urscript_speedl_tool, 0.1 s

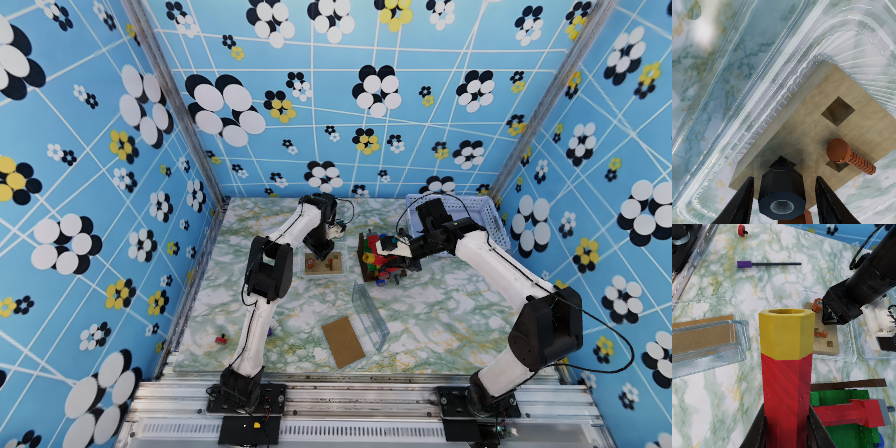R 135 685 430, -75 66 4, -11 -19 97, 26. L -62 836 554, -1 100 0, 65 0 -76, 41. Camera 896, 0 77 64, 100 0 0

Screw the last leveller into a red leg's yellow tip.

speedl(in_tool([0.000, 0.000, 0.000, 0.00, 0.00, 0.00]), a=5) # right
rq_move(255) # right
speedl(in_tool([0.000, 0.000, 0.000, 0.00, 0.00, 0.00]), a=5) # left
rq_move(157) # left
